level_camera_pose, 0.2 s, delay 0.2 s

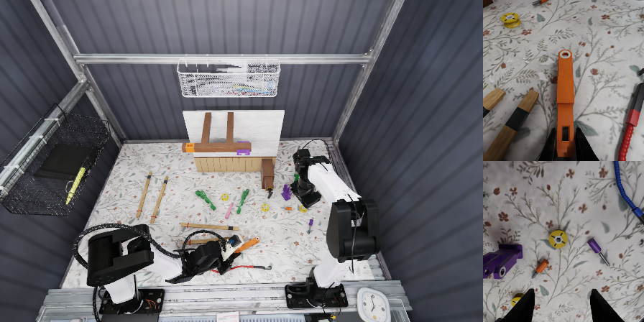R 243 782 446, 15 99 6, 49 -2 -87, 52. L -20 876 282, 70 58 41, 50 1 -87, 16. Camera 891, 0 77 64, 100 0 0
R561696362515599506549498413052 L495719321570558541550501413016

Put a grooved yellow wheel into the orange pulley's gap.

R566703367502600500557499418052 L495719321570558541550501414014
